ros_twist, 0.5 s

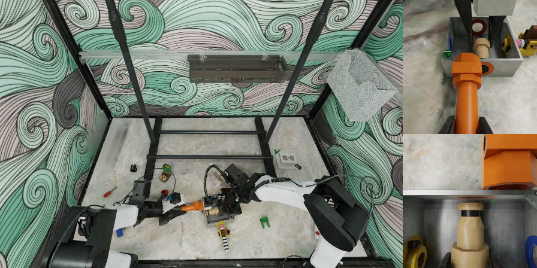R 216 -8 26, -10 47 -88, 98 18 -1, 29. L 214 138 47, 15 -86 -49, -98 -18 1, 22. Camera -52 74 844, 63 -1 -78, -1 -100 1

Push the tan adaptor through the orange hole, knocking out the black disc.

right_twist: {linear: {x: 0.003, y: -0.001, z: -0.001}, angular: {x: 0.03, y: 0.00, z: -0.01}}
right_gripper: {position: 0.000}
left_twist: {linear: {x: -0.001, y: 0.000, z: -0.002}, angular: {x: 0.00, y: 0.01, z: 0.00}}
left_gripper: {position: 0.000}
